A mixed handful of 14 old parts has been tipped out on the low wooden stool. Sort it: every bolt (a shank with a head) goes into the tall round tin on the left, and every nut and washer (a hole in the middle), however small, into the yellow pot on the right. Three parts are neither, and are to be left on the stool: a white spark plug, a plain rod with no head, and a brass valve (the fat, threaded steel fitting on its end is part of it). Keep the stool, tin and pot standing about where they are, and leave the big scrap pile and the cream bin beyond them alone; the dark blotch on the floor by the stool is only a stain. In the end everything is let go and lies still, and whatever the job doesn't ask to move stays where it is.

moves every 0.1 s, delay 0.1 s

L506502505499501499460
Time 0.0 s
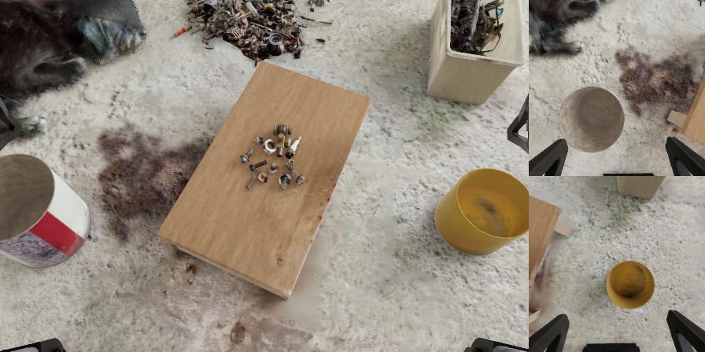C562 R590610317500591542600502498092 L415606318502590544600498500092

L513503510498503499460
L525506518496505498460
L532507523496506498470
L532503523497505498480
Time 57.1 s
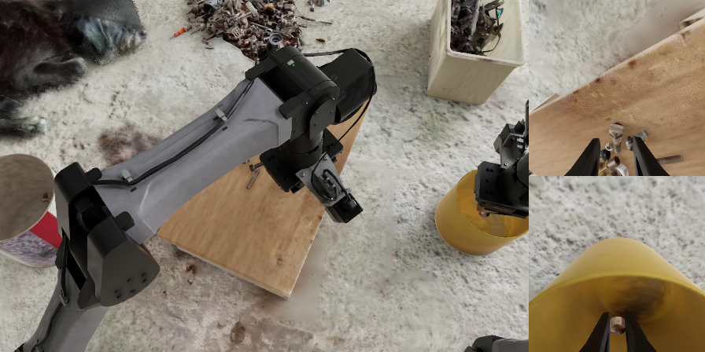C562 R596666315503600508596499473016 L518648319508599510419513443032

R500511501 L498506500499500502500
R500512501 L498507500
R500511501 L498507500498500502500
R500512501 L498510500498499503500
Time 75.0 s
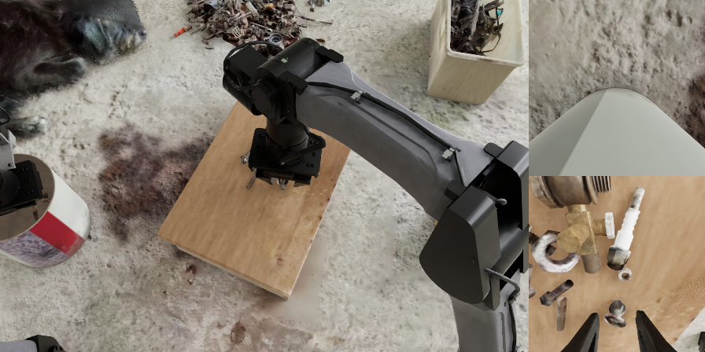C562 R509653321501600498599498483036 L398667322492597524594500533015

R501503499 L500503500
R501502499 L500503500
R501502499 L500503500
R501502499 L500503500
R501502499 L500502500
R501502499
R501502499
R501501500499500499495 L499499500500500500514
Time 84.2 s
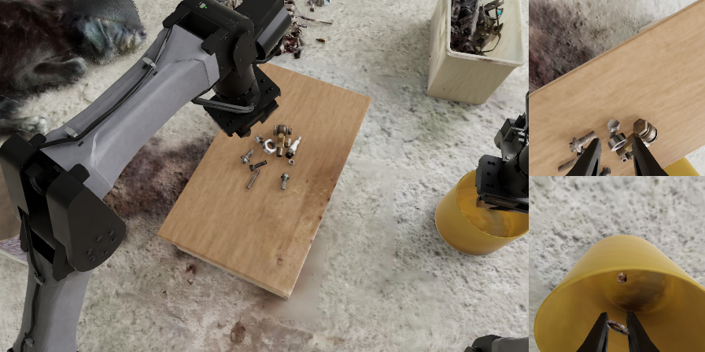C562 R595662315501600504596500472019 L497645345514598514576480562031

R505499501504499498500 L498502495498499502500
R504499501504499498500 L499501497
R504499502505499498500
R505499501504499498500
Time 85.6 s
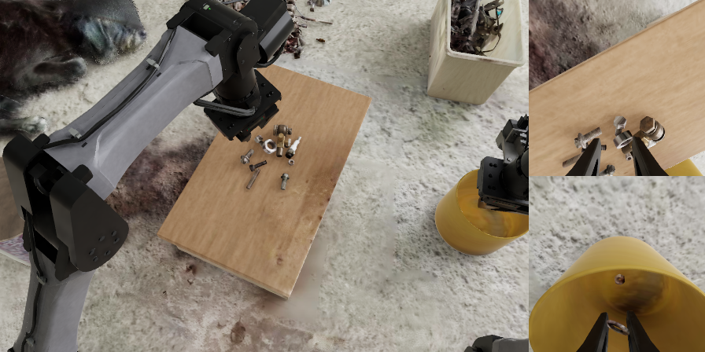C562 R596663315502600506596500473019 L497645343513598512576482563031

R501498501
R501501501 L500500501500501501500
R501504501 L502501502
R501506500 L503502502
R501507501 L503503501500502501500
R501507501 L502503501
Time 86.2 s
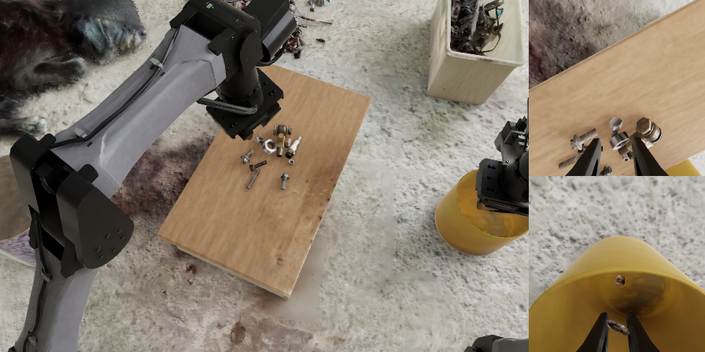C562 R596664315502600506596500473019 L498645344513598512576482562031

R501506502 L502501501
R501508502 L501503501499502501500
R501509502 L500506500
R501509502 L499507500498502502500
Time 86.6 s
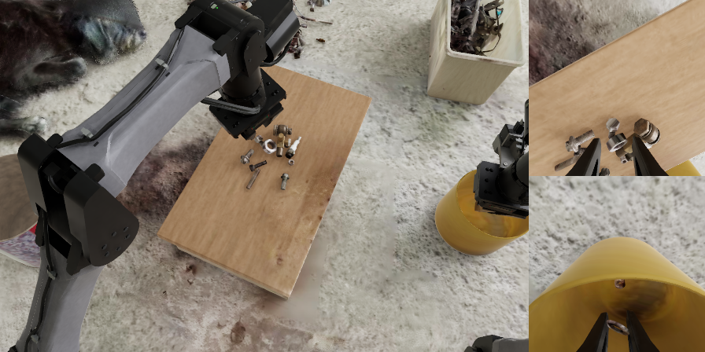C562 R596666315502600507596500473019 L499646344513599512576483562031

R501510501 L499509499498502502500
R501510502 L499511499498502502500
R501511501 L499510499498502502500
R501511501 L499510499498502502500
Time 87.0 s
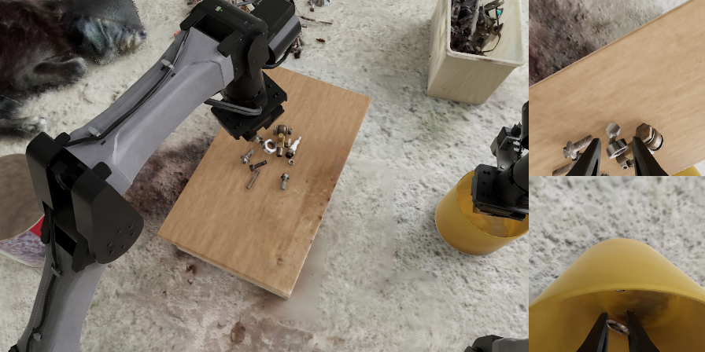C562 R596668315503600508596500473019 L499648345512599510577484562031

R501513501 L499513499498502503500
R501513501 L499512499498502502500
R501514501 L499509499498502502500
R501515501 L499508499498502502500
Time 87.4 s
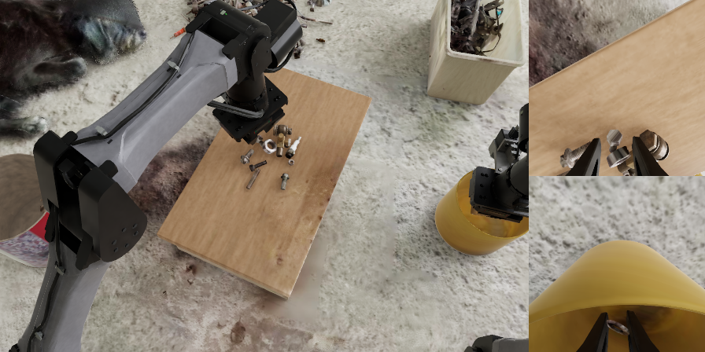C562 R596670315503600508596500473019 L499651345510599509577487562031

R501514500 L499509499498502502500
R501511500 L498508499
R501508500 L498507499
R501507500 L498507498499502502500
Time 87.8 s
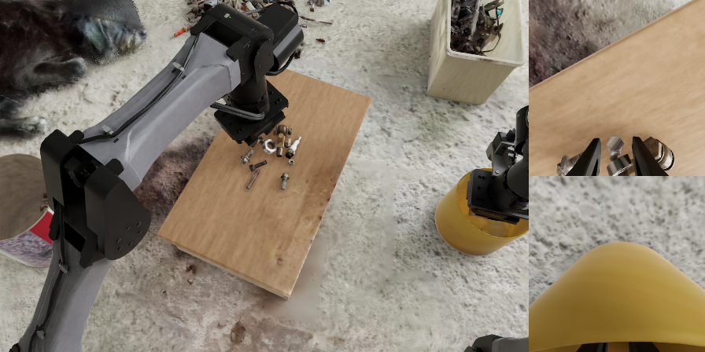C562 R596671315503600509596500473019 L499653345509599507577488563031

R501507500 L498509499498502502500
R501506499 L499511499498502502500
R501504499 L499512499498502502500
R501502499 L499512499498502502500
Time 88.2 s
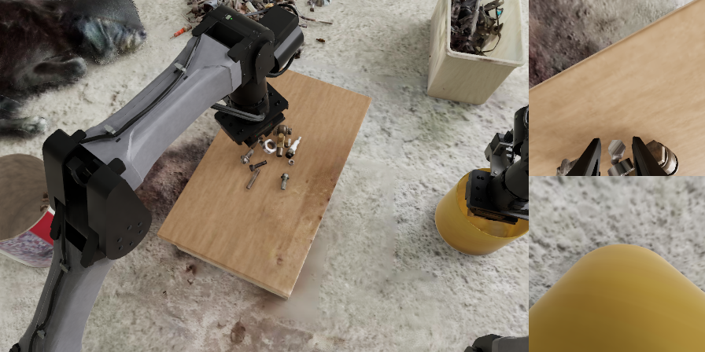C562 R596673315503600508596500473019 L499654344508599507577489563031

R500500500500500500500 L500500500500500500500
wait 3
R500500500500500500514 L500500500500500500495
R500500500500500500507 L500500500500500500495
L500501500500500500492
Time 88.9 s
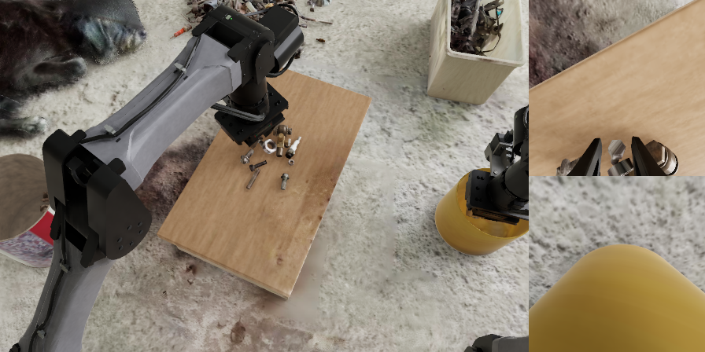C562 R596673315503600508596500473029 L499654344508599507577489563027

L500500500500500500492
L500500500500500500492
L500500500500500500492
L500500500500500500492
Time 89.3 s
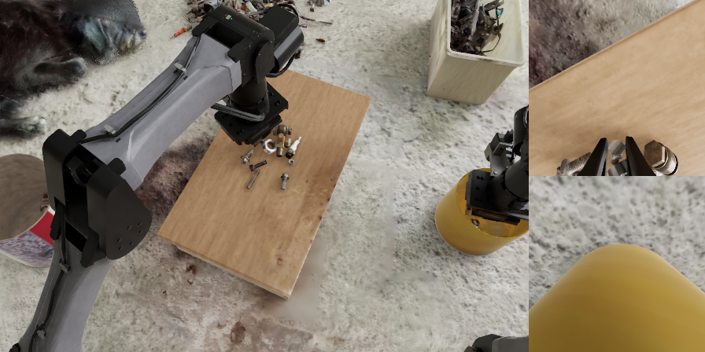C562 R596673315503600508596500473026 L499654344508599507577489563016

L500500500500500500493
L500500500500500500495
L500500500500500500495
L500500500500500500506
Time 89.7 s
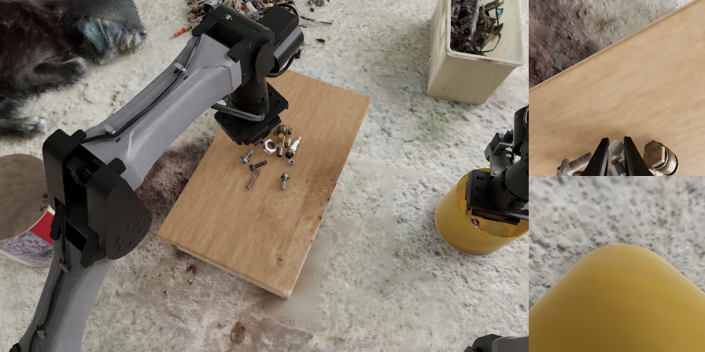C562 R596673315503600508596500473026 L499654344508599507577489563015

hold
hold
hold
R500493501 L498497503
R501487501500501500500 L495493507501501499500
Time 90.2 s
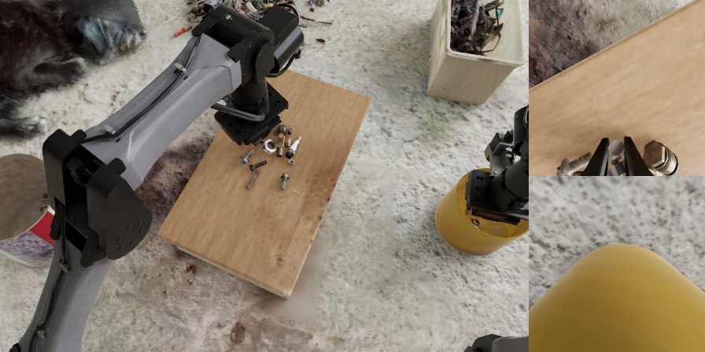C562 R596673315503600508596500473026 L499653344508599507577489563015

R501470503500502500500 L493480507504504498500
R502454504501503500500 L491468506506506496500
R502440502501505500500 L482453507509508495500
R500435495500507500500 L473438509512509494500
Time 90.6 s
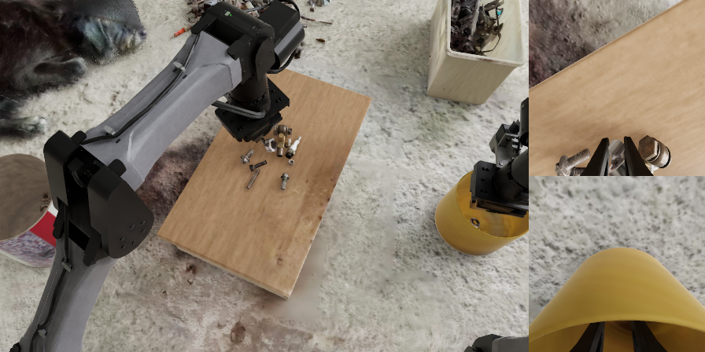C562 R597664319503600509596500473026 L499651346509599508580488559015

R497439490499508501500 L461439512512507495500
R496446488498509501500 L453448513510505496500
R495453487497509502500 L451465513507504499500
R487461494497506502500 L450481510504503501500
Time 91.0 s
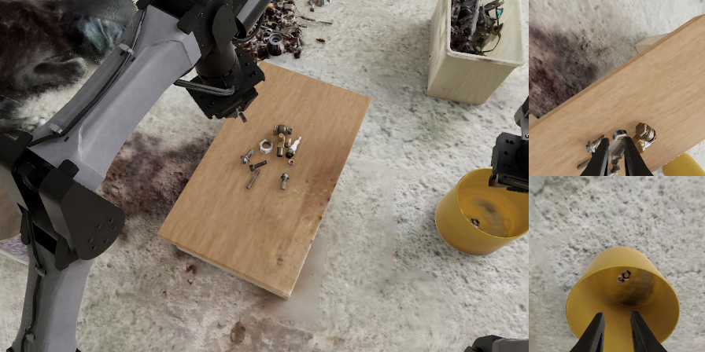C562 R597648319503599510595500468026 L487637350513598517581479555015

R480468501498503501500 L452487508503504502500
R474475506498500501500 L453484507505504501500
R470484510498498502506 L453478508507504500500
R469489512498498501506 L453476507508503500500
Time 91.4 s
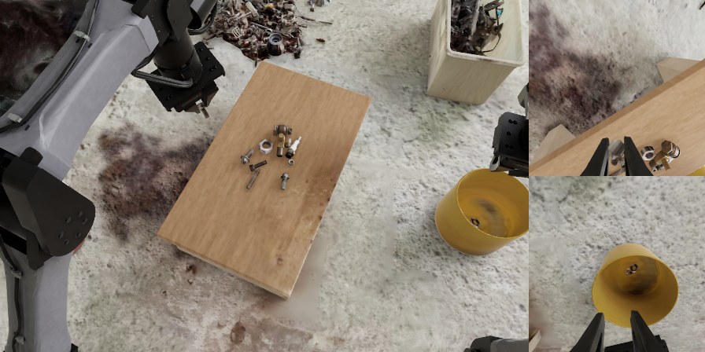C562 R591640322502599512595501469028 L472638351509599513582485555015

R468492514498497501500 L454477508509503500500
R466491514499497501492 L454480506509504500500
R467491514500497501495 L453481504509504500500
R467491513500497501493 L453481503509504500500
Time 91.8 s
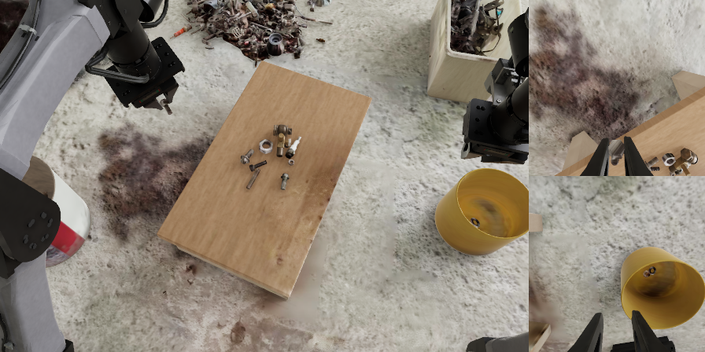C562 R580639327501599511597502477025 L457636351507599514582487555015

R466492512500497501500 L454481501510503501500
R465492511500497501500 L455483499510504501500
R464493510500497501500 L456484498509504501500
R464492508500497501500 L455485497509504502500
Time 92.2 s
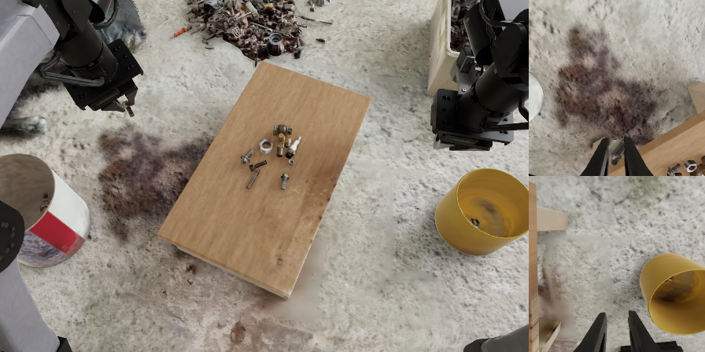C562 R570638331499599512599503483022 L444635349505599515583487555015

R463493507500497501500 L455486495509504502500
R463493505500498501500 L456487491509504502500
R463494504500498501500 L456487489509504503500
R463494503500498501500 L457488488509504503500
